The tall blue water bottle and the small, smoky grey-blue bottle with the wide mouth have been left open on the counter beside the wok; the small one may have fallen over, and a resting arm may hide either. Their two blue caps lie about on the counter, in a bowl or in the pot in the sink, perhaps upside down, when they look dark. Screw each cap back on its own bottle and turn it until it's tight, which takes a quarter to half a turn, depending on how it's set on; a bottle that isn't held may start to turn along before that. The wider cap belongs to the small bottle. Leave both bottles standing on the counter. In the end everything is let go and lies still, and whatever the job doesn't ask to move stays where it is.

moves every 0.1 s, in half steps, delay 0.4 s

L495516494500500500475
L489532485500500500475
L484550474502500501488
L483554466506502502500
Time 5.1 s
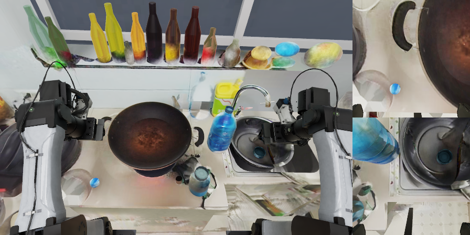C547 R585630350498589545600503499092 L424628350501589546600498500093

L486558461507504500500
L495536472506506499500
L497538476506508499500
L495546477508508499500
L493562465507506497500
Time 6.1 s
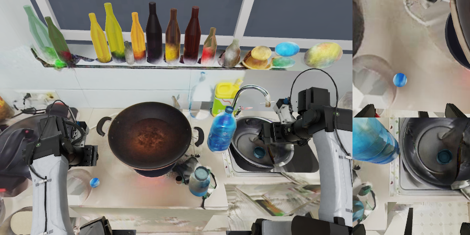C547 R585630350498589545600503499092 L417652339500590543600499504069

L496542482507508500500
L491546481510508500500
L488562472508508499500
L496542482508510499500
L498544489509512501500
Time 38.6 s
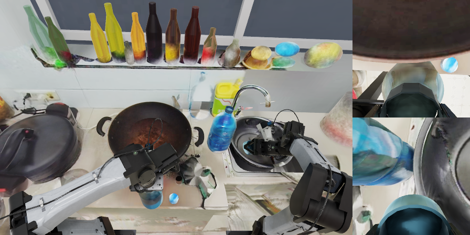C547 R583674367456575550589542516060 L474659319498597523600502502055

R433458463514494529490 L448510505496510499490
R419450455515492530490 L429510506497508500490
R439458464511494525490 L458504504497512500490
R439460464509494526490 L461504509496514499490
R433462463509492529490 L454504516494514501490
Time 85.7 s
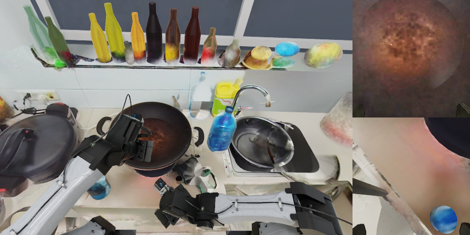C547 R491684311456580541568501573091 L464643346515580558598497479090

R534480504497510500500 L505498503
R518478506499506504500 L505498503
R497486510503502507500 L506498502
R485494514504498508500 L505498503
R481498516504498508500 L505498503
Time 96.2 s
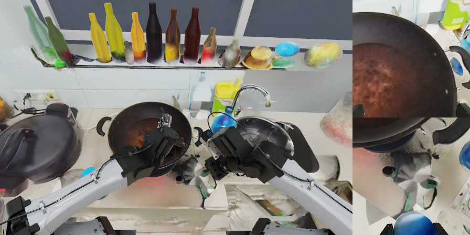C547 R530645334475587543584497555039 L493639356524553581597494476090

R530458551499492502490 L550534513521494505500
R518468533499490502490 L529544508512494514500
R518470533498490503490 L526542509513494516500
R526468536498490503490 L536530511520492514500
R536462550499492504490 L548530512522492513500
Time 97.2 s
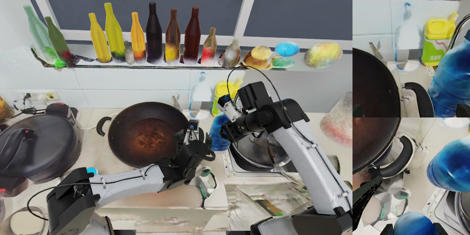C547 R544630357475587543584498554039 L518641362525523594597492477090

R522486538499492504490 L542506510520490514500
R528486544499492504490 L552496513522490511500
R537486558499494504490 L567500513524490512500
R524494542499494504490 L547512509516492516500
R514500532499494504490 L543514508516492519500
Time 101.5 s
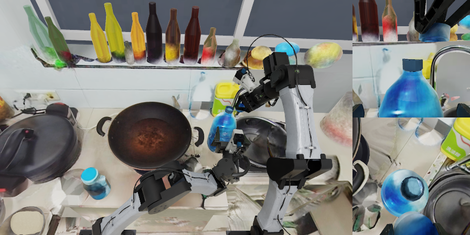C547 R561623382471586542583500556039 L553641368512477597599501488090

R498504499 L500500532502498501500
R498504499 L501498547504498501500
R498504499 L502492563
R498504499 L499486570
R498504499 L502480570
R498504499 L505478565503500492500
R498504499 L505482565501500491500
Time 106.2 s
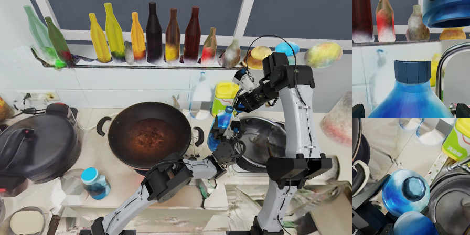C547 R561623382471586542583501556039 L555644387512474596599503489089

R480500528507492505490 L500570514489496509490
R483496524508494503490 L501570513489496509490
R488496521508494503490 L501570513489496509490
R490496515506496502490 L498570513489496509490
R493498510 L498570513489496509490
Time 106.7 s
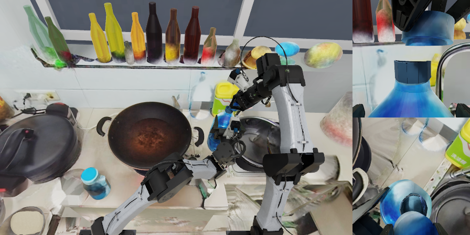C547 R557626388468585541581502559039 L555644387512474596599503489089

R495504507 L500570514489496509490
R497510505500498500490 L500570514489496509490
R497516500 L498570513489496509490
R497508498 L501570513489496509490
R497498493 L499570512489496509490
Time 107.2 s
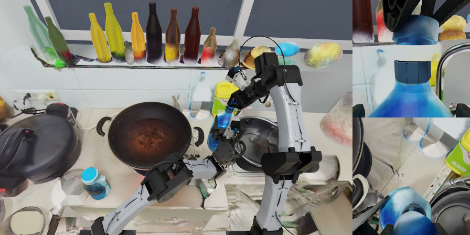C547 R556626390466583543580502560039 L555644387512474596599503489089

R501488496 L498570513489496509490
R502478497507500497490 L498570513489496509490
R501474496508500499490 L498570513489496509490
R502472497508500499490 L498570513489496509490
R502474497507500497490 L498570513489496509490
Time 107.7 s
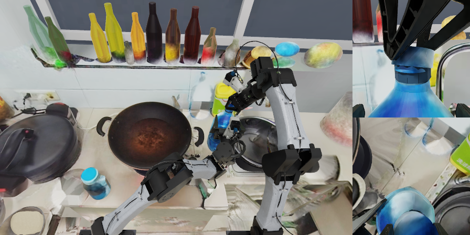C547 R555632391465585539579505561039 L555644387512474596599503489089

R502474497508500499490 L498570513489496509490
R502480497507500497490 L498570513489496509490
R502486497 L498570513489496509490
R502486497 L499570512489496509490
R502486497 L499570512489496509490
R502486497 L498570513489496509490
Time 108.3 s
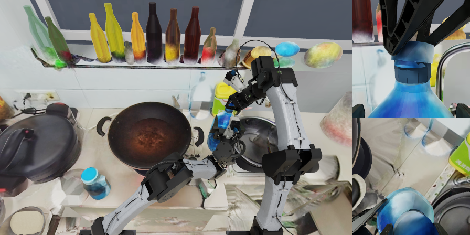C547 R555631391465585540579504561039 L555644387512474596599503489089

R502486497 L498570513489496509490
R502486497 L498570513489496509490
R502486497 L498570513489496509490
R502486497 L498570513489496509490
R502486497 L498570513489496509490
R502486497 L499570512489496509490
R502486497 L499570512489496509490
R502486497 L499570512489496509490
R502486497 L498570513489496509490
R502486497 L498570513489496509490
R502486497 L498570513489496509490
R502486497 L498570513489496509490
R501490498 L498570513489496509490
R501494498 L498570513489496509490
L498570513489496509490
L498570513489496509490
L499570512489496509490
L499570512489496509490
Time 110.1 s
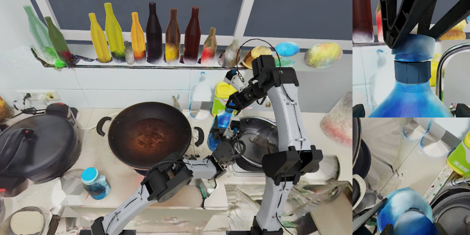C547 R555629391466584542579502561039 L555644387512474596599503488089

L498570513489496509490
L498570513489496509490
L498570513489496509490
L498570513489496509490
R500508500 L498570513489496509490
R500514500 L498570513489496509490
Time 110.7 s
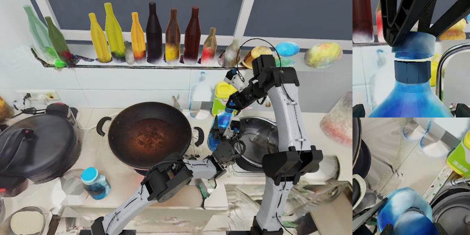C547 R555629391466584542579502561039 L555644387512474596599503488089

R500516500 L498570513489496509490
R500522497494500498490 L498570513489496509490
R500528500494500498490 L499570512489496509490
R500528500494500498490 L499570512489496509490
R500530500494500498490 L498570513489496509490
R501530498494500498490 L498570513489496509490
R501526498 L498570513489496509490
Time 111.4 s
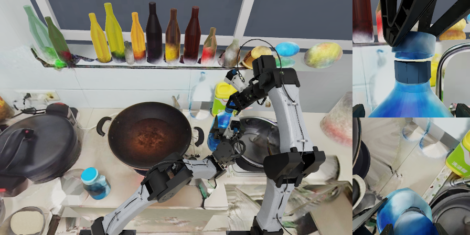C547 R555629391466584543579501561039 L555644387512474596599503488089

R501526498 L498570513489496509490
R500526497494500498490 L498570513489496509490
R501524496 L498570513489496509490
R501530498494500498490 L498570513489496509490
R501536498492500497490 L498570513489496509490
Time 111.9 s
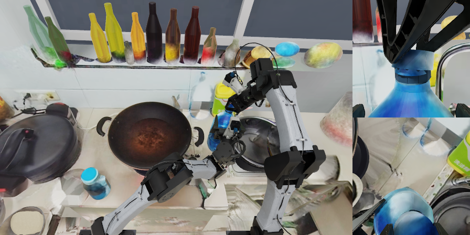C547 R555632391466584542579501561039 L555644387512474596599503488089

R500536497492500497490 L498570513489496509490
R500542497490500497490 L499570512489496509490
R500548497488500496490 L499570512489496509490
R500550497487500498490 L498570513489496509490
R500500500500500500490 L498570513489496509490
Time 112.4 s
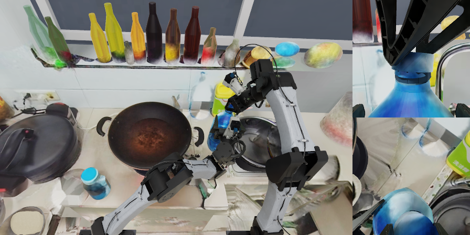C547 R555633391467584543579500561039 L555644387512474596599504488089

L498570513489496509490
L498570513489496509490
R500506500 L498570513489496509490
R500506500 L498570513489496509490
R502520497490502497490 L498570513489496509490
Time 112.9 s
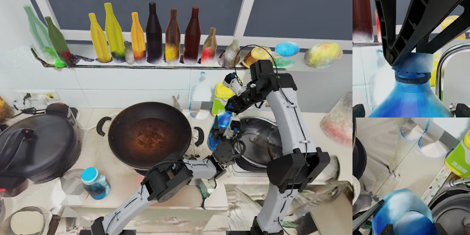C547 R555632391467583545579498561039 L555644387512474596599504488089

R504532491481506496490 L498570513489496509490
R503534495481506496490 L499570512489496509490
R503552495475506497490 L498570513489496509490
R502558497472508498490 L496570517489494509490
R503556495472508498490 L494570515489494509490
R502548494475508497490 L493570517487494508490
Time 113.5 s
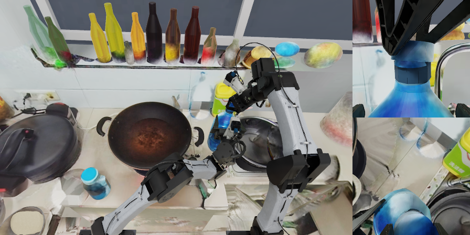C547 R555630390469583545579497561039 L555644386513474596599504488089

R502550494477524498490 L493570517487494508490
R502550494478538497490 L493570517487494508490
R503552492478550497490 L493570517487494508490
R501554491478554497490 L493570517487494508490
R503554490478556499490 L493570517487494508490
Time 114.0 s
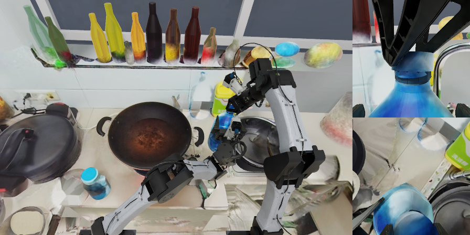C547 R556633390471587541581499559039 L556644386513474596599504487089

R501552488478556499490 L493570517487494508490
R500550490481558499490 L493570517487494508490
R500548490482556497490 L493570517487494508490
R498546489484556498490 L493570517489494509490
R497544490484556498490 L494570515489494509490
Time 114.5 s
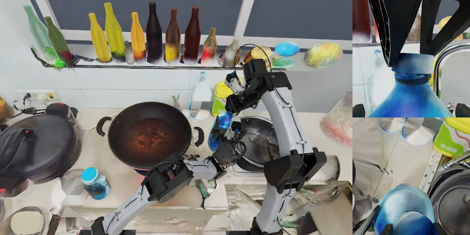C547 R556633390484587546593498536039 L556644386513474596599504487089

R496542492486556500490 L494570515489494509490
R495542494486556500490 L494570515487494508490
R493542495486556500490 L493572517487494508490
R491540496486554500490 L493570517487494508490
R490540497488554499490 L493570517487494508490
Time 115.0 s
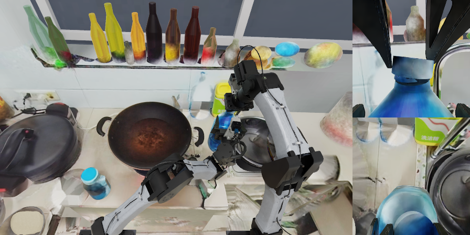C547 R557634390499588548600498506039 L556644386513474596599504487089

R500500500500500500490 L493570517487494508490
R500500500500500500490 L493570517487494508490
R498504496 L493570517489494509490
R498504496 L494570515487494511490
L496572517487494511490
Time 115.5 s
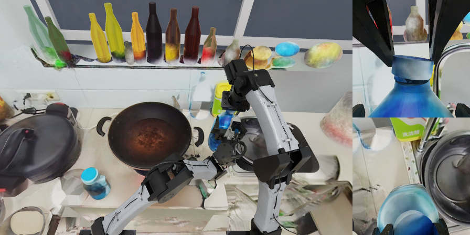C547 R557634390515588545597495478039 L556644386513474596599504487089

R500502497497500500526 L496572517487494511490
R500504497497500500526 L494570515487494511490
R500504500500500500522 L494570515487494511490
R498506503 L493570517487494508490
R498508503 L493570517487494508490
R500510500 L493570517487492508490
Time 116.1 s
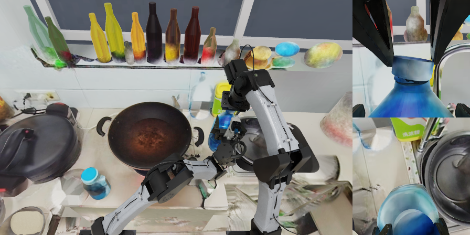C547 R557633390514588544598495479052 L556644386513474595599504487089

R500512500504506501500 L493570517487492508490
R499512502509510501500 L493570517487492508490
R500512497513514502500 L493570517487494508490
R505512496516518502500 L493570517487494508490
R509514494510502500500 L493570517487492508490
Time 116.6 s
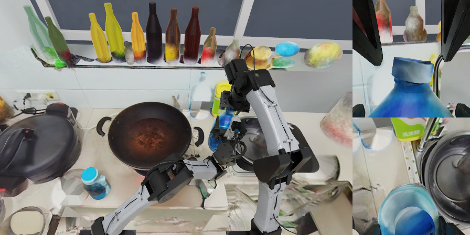C547 R557633390514588545598496479063 L556644386514473595599504487089

R511514495504484498500 L493570517487492508490
R508514496500468497500 L493570517487492508490
R507516497497456498500 L493570517487492508490
R507518497494452498500 L493570517487494508490
R501518498494448498500 L493570517487494508490
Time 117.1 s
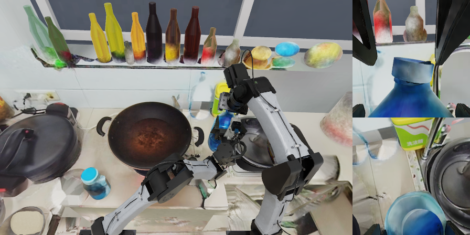C547 R555633390513583554597500476063 L556644386514473595599504487089

R497518498496446499500 L493570517487492508490
R494518498494444501500 L493570517487492508490
R494516498496444502500 L493570517487492508490
R494514498496444502500 L493570517487492508490
R492514497496444502500 L493570517487494508490
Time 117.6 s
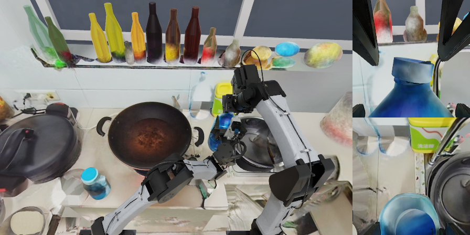C547 R557633390499582557600499502063 L556644386514473595599504487089

R492512501499444502500 L493570517487494508490
R491512509500444503500 L493570517487492508490
R492520511498444503500 L493570517487492508490
R491526513495444504500 L493570517487492508490
R491526513497444505500 L493570517487492508490
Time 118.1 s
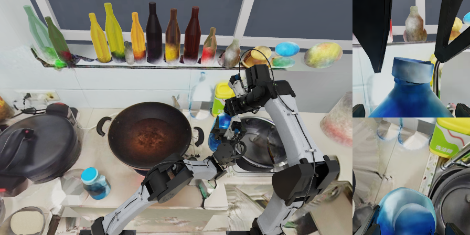C547 R557633388483583552595500531063 L556644386514473595599504487089

R492522514499444504500 L493570517487494508490
R492520514499444504500 L493570517487494508490
R493520517501458506500 L493570517487492508490
R494522518501474506500 L493570517487492508490
R496522512498488506500 L493570517487492508490
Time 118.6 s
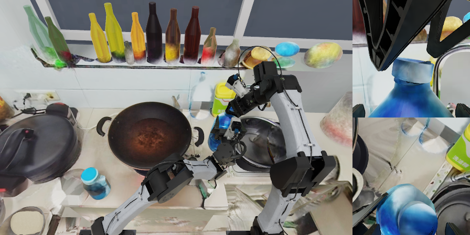C547 R557632387466584543578500562063 L556644386514473595599504487089

R499520512497494505500 L493570517487492508490
R501522513494498505500 L493570517487494508490
R502522511494498505500 L493570517487494508490
R502526511494500505500 L493570517487492508490
R502528511494500505500 L493570517487492508490
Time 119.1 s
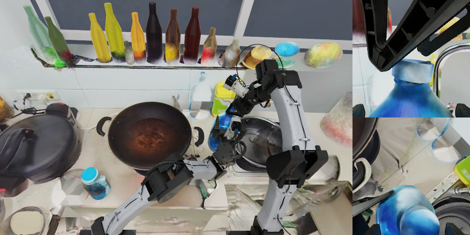C547 R556632388458583536564499577063 L556644386514473595599504487089

R502528511491500506500 L493570517487492508490
R503530510491500506500 L493570517487492508490
R503528510491500506500 L493570517487492508490
R502528511491500506500 L493570517487494508490
R502528511491500506500 L493570517487494508490
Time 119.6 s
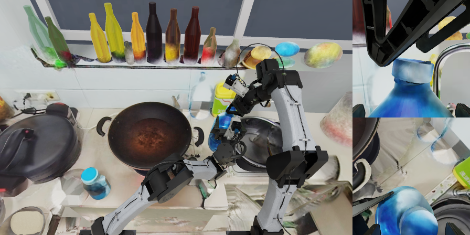C547 R556631388457582537563497578063 L556644386514473595599504487089

R504528512491500506500 L493570517487492508490
R504528512492500504500 L493570517487492508490
R504528512494502505500 L493570517487492508490
R504528512492502504500 L494570515487494508490
R503530510491502506500 L493570517487492508490
R504528508491502506500 L493570517487492508490
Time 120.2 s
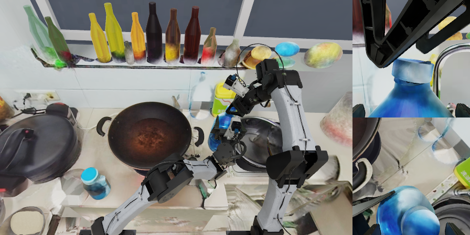C547 R555631388457583537563498578063 L556644386514473595599504487089

R504528508491502506500 L493570517487492508490
R504528508491502506500 L493570517487492508490
R504528508491502506500 L494570515487494508490
R504528508491502506500 L493570517487494508490
R501526508492500504500 L493570517487492508490
R500522507493500503500 L493570517487492508490
R498518506 L493570517487492508490
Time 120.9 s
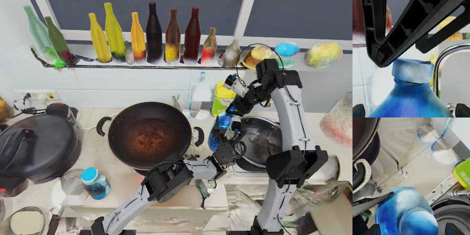C547 R555631388457582537563498578063 L556644386514473595599504487089

R499512504 L493570517487492508490
R500510503 L494570515487492508490
R500510503 L494570515487494508490
R502514504 L494570515487494508490
R504520505 L493570517487494508490
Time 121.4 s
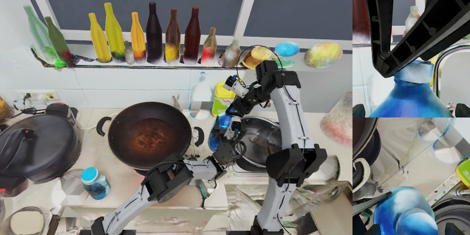C547 R556633389456582535563500578063 L556644386514473595599504487089

R504518505 L493570517487492508490
R502510501 L494570515487492508490
R502504501 L493570517487492508490
R500504500 L493570517487492508490
R500504500 L494570515487494508490
R500504500 L494570515487494508490
L493570517487492508490
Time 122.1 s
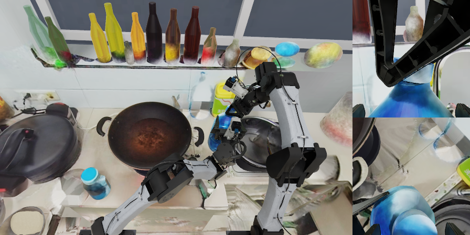C547 R556635389456583535563501577063 L556644386514473595599504487089

L493570517487492508490
R502502501500500500460 L493570517487492508490
R502502501500500500460 L493570517487492508490
R500500500499500502460 L494570515487492508490
R502500501500500500461 L494570515487494508490
R502500501500500500461 L494570515487494508490
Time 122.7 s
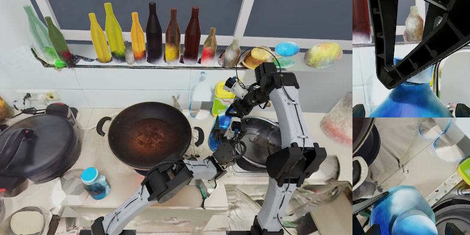C547 R556636389456583534563502577053 L556644386514473595599504487089

R502500501500500500461 L494570515487494508490
L493570517487492508490
L493570517487492508490
R503506500497500500490 L493570517487492508490
R504512498494500498490 L494570515487492508490
R505518496492502497490 L493570517487492508490
R506522495491502496490 L494570515487494508490
R506522495491502496490 L494570515487494508490
R506522495491516496490 L493570517487492508490
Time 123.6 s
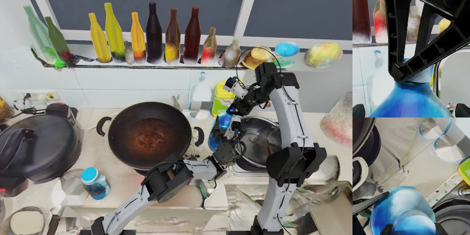C547 R556636389455583534563502578039 L556644386514473595599504487089

R506524495491532496490 L493570517487492508490
R507524490489546495490 L494570515487492508490
R508526489486554492490 L495570514489494509490
R510526490483544493490 L494570515489494509490
R513526489483530493490 L494570515487492511490
R511526488486520492490 L495572514486492510490
R508524489489514492490 L492570514487492508490
